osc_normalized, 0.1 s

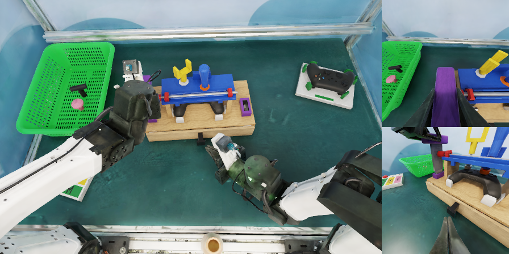R 261 -15 80, 67 69 -27, 71 -70 0, 0. L 378 164 198, 89 6 -45, 7 -100 -1, 36. Camera 2 6 708, 47 5 -88, 2 -100 -5

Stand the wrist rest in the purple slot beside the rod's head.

[0.000, 0.000, 0.000, 0.000, 0.000, 0.000, 1.00, 0.001, 0.002, -0.018, 0.000, 0.000, 0.000, 0.25]
